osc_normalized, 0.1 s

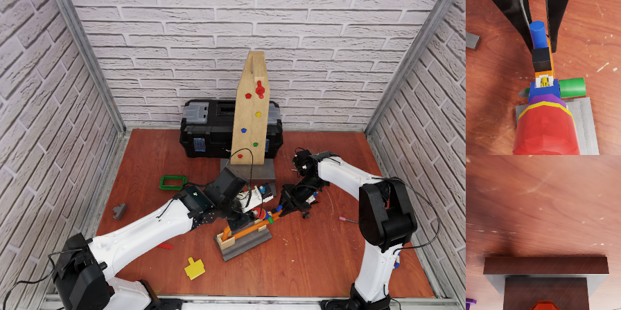R 292 -108 74, -27 54 -80, -89 -45 0, 16. L 235 6 187, 30 -57 -76, -93 -36 -9, 41. Camera -116 65 887, 63 -1 -78, 1 -100 1

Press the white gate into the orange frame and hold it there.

[0.000, 0.000, 0.000, 0.000, 0.000, 0.000, 1.00, 0.022, -0.018, 0.028, 0.004, 0.050, 0.100, 0.28]
